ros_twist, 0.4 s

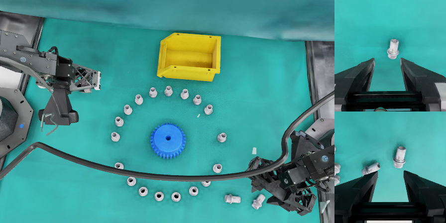R -127 -253 69, -15 16 -98, -49 -87 -6, 38. L 118 250 69, 26 1 -97, -6 100 0, 38. Camera -214 -18 801, 36 2 -93, 10 -100 1

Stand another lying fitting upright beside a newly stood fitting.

right_twist: {linear: {x: 0.003, y: -0.019, z: -0.033}, angular: {x: 0.03, y: 0.13, z: -0.17}}
right_gripper: {position: 0.038}
left_twist: {linear: {x: 0.007, y: 0.014, z: -0.031}, angular: {x: -0.03, y: -0.15, z: -0.16}}
left_gripper: {position: 0.038}
